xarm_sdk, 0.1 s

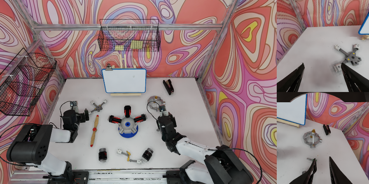R 320 -227 129, 92 -12 -37, 0 -95 32, 30. L 378 331 77, 89 18 -42, 16 -98 -9, 87. Camera -124 -58 881, 64 0 -77, -1 -100 0
right.set_servo_cartesian([320.2, -226.5, 129.2, 138.8, -60.5, 37.5])
right.set_gripper_position(295)
left.set_servo_cartesian([378.4, 331.2, 77.3, -168.4, -64.6, -1.5])
left.set_gripper_position(850)

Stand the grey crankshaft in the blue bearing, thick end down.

right.set_servo_cartesian([289.6, -212.1, 118.1, 130.8, -49.7, 44.1])
right.set_gripper_position(289)
